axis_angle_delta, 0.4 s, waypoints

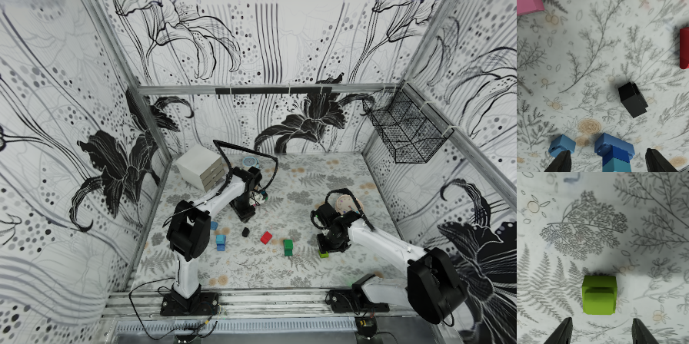R 172 -218 60, 1 0 -100, 12 -99 0, 48. L 300 123 111, -6 7 -100, -84 -54 1, 54. Camera -119 54 906, 64 0 -77, -2 -100 -1

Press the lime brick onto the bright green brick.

right position: -0.5 0.1 -0.7; rotation: -0.25 0.97 0.07 1.1; gripper: 4.8
left position: 0.1 -0.8 1.4; rotation: -0.78 -0.56 -0.28 4.6; gripper: 5.4
